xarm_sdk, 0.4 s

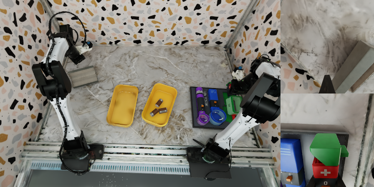R 322 -478 73, 10 10 -99, -4 -99 -11, 27. L 504 401 117, 32 6 -95, -67 -69 -27, 0. Camera -136 0 842, 50 3 -87, 3 -100 -2
right.set_servo_cartesian([321.8, -478.1, 73.2, -173.8, -5.6, -2.7])
right.set_gripper_position(240)
left.set_servo_cartesian([504.3, 401.4, 116.7, -163.9, -10.2, -47.2])
left.set_gripper_position(0)

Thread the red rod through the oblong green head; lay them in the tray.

right.set_servo_cartesian([297.8, -465.2, 60.6, -170.4, 0.6, -3.3])
right.set_gripper_position(120)
left.set_servo_cartesian([507.6, 406.3, 119.4, -162.8, -10.2, -47.5])
